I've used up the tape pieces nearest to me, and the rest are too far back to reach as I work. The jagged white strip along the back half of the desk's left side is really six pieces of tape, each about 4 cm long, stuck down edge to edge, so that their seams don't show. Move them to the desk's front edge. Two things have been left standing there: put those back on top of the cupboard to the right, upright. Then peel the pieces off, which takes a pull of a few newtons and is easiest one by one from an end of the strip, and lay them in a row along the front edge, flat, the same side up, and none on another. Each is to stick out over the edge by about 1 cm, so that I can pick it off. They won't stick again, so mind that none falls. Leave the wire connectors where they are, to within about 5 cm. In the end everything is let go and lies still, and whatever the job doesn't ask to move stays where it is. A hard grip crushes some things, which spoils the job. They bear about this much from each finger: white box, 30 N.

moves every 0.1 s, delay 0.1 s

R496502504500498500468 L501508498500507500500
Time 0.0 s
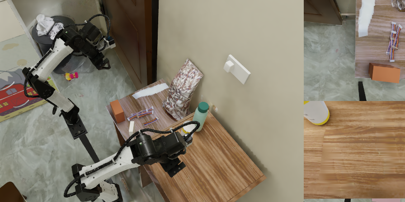C557 R517723332541588524554498416094 L435724457539589526554500416094

R492505509500497500468 L501516495500515500500
R487509515499494501483 L503523492500523500500
R483509520499492499500 L505520490501528497500
R479507524500491498500 L508516488503531495500
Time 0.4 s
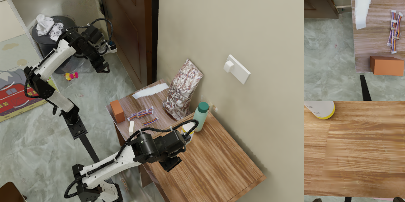C557 R513728337535590526561499421063 L434734456537592515540500408094

R476507526501491497500 L509514487503532494500
R474508529501490497500 L509514487503532493500
R475510530501490497500 L509514487502531493500
R482506522501494496500 L508508489502525493500
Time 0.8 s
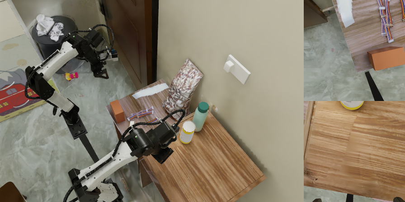C557 R504732346530591529571499430063 L435741454539592506517499401094

R483506522502494496500 L508508489502525493500
R482506524502494496500 L508511489501525494500
R484505521502494497500 L507511489500522495500
R483506523502494497500 L507513489499523496500
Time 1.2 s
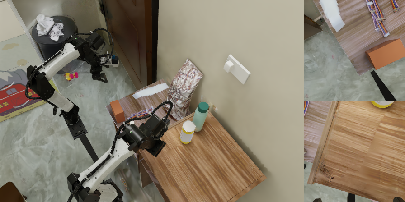C557 R497736354527591531578498438063 L436745451541591499496501400094

R482507524502493497500 L507516489499524496500
R483507522502494498500 L506516490498521496500
R483507524502494498500 L506518489497522497500
R483509526502493498500 L506518489497524496500
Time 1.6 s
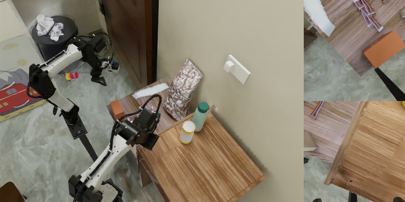C557 R490740360524591533584498445063 L437750450540591492477501403094

R484509524501494498500 L506515490497521496500
R483512526500493499500 L505517488497522497500
R483514528500493499500 L505517488497523497500
R485513525500494499500 L505515487496520497500
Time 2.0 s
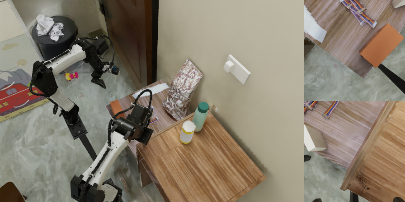C557 R483743368520591536590498456063 L437756449537592485459501409094

R484515526500493500500 L504518486496522497500
R483516528500492499500 L504519485496523497500
R485514525500493499500 L504516485496521497500
R484520525500492500500 L505518484495522497500
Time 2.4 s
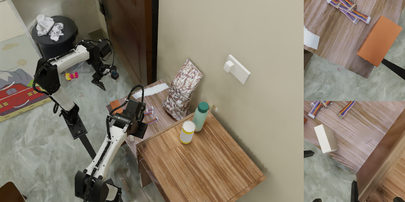C557 R476748376515592536594498466063 L438762448533592478443501418094

R485523525500491500500 L505518483495524497500
R487522522500491500500 L504516484495521498500
R487526521500490500500 L504517483495521498500
R490527518501489500500 L503515483495521498500
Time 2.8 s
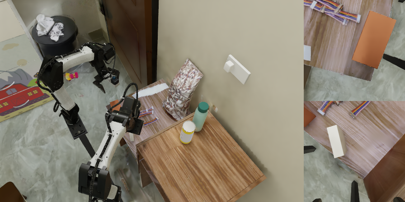C557 R473755381512593535596498472063 L439768447528592472428501430094

R489527517501488500500 L502516483495520499500
R491519514502490501500 L501511485494515499500
R492515513503490501500 L499510486495513499500
R494514510503491501500 L499508487495512500500
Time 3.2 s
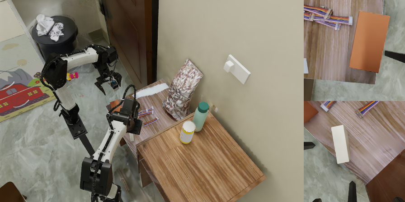C557 R471763384509593535598498480063 L440772445525592468419502442094

R494516508502491501500 L498509486494511500500
R494515507501492501500 L498509486494510501500
R495513507501493501500 L497507487494509501500
R495511507501494501500 L497506487495508501500
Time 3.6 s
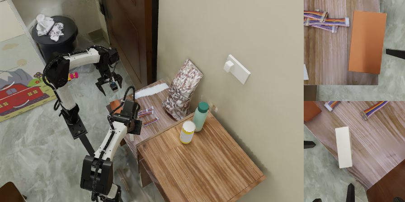C557 R470767385507593536599498485063 L440774445523591466414502448094

R495512506501494501500 L497506486495508502500
R495512505500494501500 L497506486495508502500
R495511504500494501500 L496506487494507503500
R495508504500495501500 L495505488494505503500
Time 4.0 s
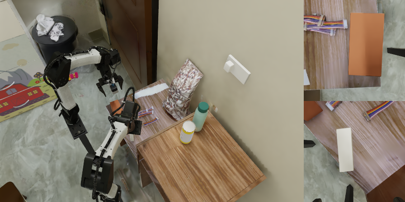C557 R470770386506593536599498488063 L441775444521591465412503453094

R496505503500496502500 L495504489495504503500
R496504502500497502500 L495502489495503502500
R496504502500497502500 L495502489495503502500
R496503502501497501500 L494502489495503503500
